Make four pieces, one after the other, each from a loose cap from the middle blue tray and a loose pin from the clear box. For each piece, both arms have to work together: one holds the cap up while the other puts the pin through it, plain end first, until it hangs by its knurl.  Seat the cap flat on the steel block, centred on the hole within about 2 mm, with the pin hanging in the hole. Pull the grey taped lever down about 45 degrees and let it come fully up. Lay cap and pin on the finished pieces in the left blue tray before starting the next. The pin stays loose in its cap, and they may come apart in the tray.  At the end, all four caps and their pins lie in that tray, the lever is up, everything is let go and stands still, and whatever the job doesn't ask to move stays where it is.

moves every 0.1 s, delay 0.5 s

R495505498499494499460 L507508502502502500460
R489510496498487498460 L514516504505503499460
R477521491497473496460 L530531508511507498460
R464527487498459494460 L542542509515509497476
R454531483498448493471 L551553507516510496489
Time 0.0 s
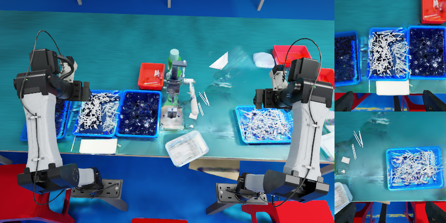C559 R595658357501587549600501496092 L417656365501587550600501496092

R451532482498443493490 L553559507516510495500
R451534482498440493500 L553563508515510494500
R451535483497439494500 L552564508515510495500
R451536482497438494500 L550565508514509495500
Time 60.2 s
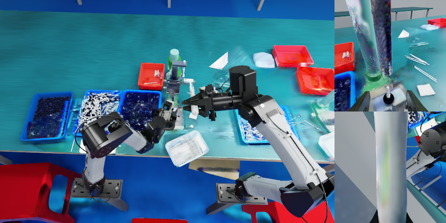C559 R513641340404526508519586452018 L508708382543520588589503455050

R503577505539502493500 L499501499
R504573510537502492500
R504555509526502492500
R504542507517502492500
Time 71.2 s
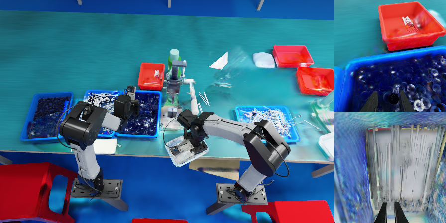C559 R530728335492599491457505590012 L460724405518550584597503477029

L501497501
L501497501
L500497501
L500497501
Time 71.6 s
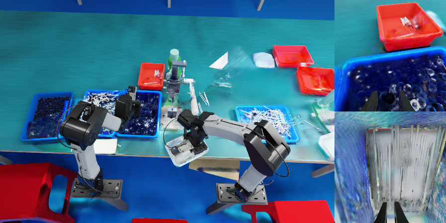C559 R530728335492599491457505590012 L460724404518550584597502477029

L500497501
L500497501
L500498501
R500500500 L501499501
R500501499
R500505499 L501503501
R500508499 L502506501
R500510499 L501511500
R500510498 L501517498
R500507499 L500517497497500501500
R500505499 L500515497497500501500
R500503500 L500513497
R500502500 L499511497
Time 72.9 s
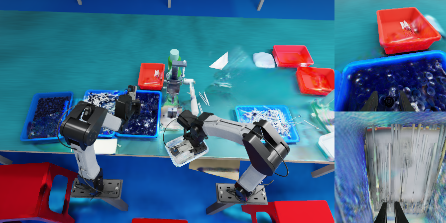C559 R530730335493599491456505590012 L461723405519548586597502477029

L499511497
R500502500 L499510497
L499510497
L499509497
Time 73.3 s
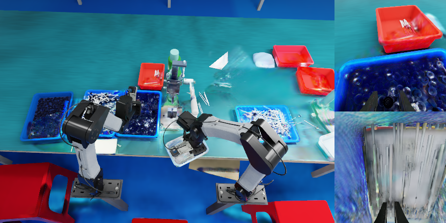C559 R530731335493599491456505590012 L461724405519548586597502477029

L499506497
L500504498
R501502499 L500503498
L500502498
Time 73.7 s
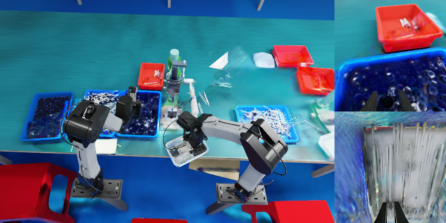C559 R530731335493599491456505590012 L461726405519549585597502477029

L500502498
hold
R501502499
R501502499
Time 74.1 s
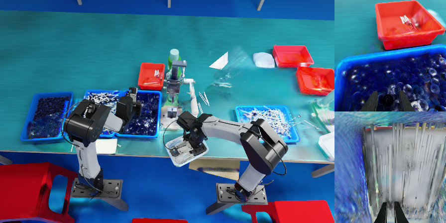C559 R530731335493599491456505590012 L461727405519549585597502477029

R501502499500501500488 L500500500500500500470
R501502499500501500488 L500500500500500500470
R503502496 L500500500500500500488
R503502496 L500500500500500500488
R503502496 L500500500500500500488
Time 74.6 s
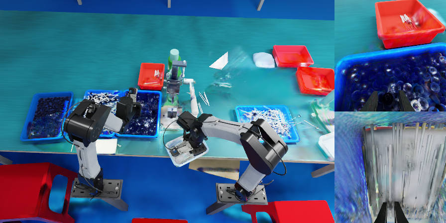C559 R530731335493599491456505590012 L461727405519550585597502477029

R503502496
R503502496
R503497496
R504492497 L500499500
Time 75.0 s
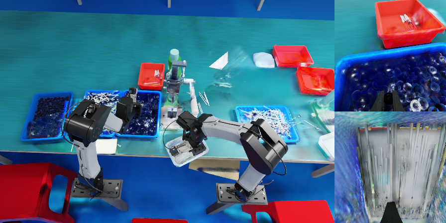C559 R529731336492599493457503590002 L461727405519550585597502477012

R504476499 L500491500
R504460501499501501499 L500483499
R498449513500510511499 L505465491503506502490
R493445521501518518499 L510448486508511504490
R497455521497531524499 L521437476515521508490
R498464518493539529499 L530438467518529512490
R500470514489544532499 L538456465516532515490
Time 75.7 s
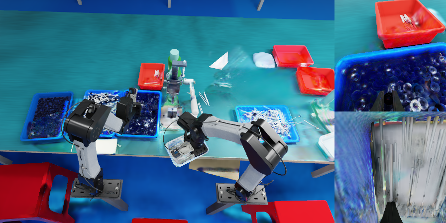C559 R533729332498599486457512590002 L461727404518551584597502477012

R502474510485546534499 L544468469515532516490
R498473506481546532499 L548482473514531515490
R495470504477545530499 L548487474513529515490
R487466499467543524499 L547488475514528514490
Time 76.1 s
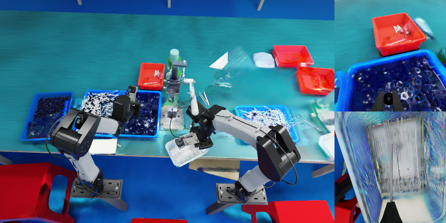C559 R535717339477597491482505598002 L464711397528543586593510465012

R484464495458541520499 L547487474515527513490
R480460494451539514499 L545487473516527512490
R477456499449538511499 L543490471516526512490
R476453504448537508499 L542491469517526511490
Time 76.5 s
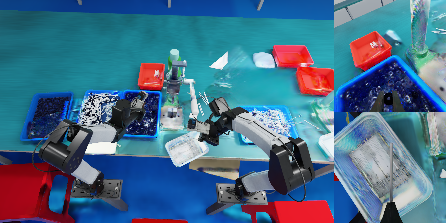C559 R538713342447585499527518595002 L478706387548538579576527441012

R477452504446536506499 L541493467517526511490
R477451507445535503499 L539496465517526511490
R478451509445535501499 L538496464517525510490
R480452511449532500499 L536495465517524509490
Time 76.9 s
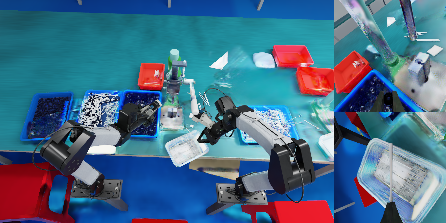C559 R534706338434574486555560558002 L492703379564534569555543429012

R482455510451529499499 L535495466516522508490
R486463511464522500499 L533493474513517505490
R489470511475516501499 L533489482510513503490
R493477509487510503499 L529485493507508501490
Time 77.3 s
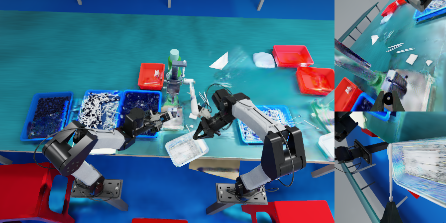C559 R528696337426560470565576494002 L505701368577530557532559426012

R495481508494507504499 L527479500506504499490
R497484507498504504499 L518482504505502499490
R498486507500503504499 L510486505504500499490
R498486507501502504499 L506488506504500499490
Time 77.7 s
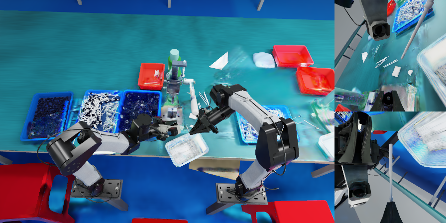C559 R524688338420549465560561448002 L514703357584531544513568428012

R498486507501502504499 L506488505504500499490
R499489507501502503499 L506488504503501499490
R500494504 L506487504503501498490
R500497502 L505489503503501498490
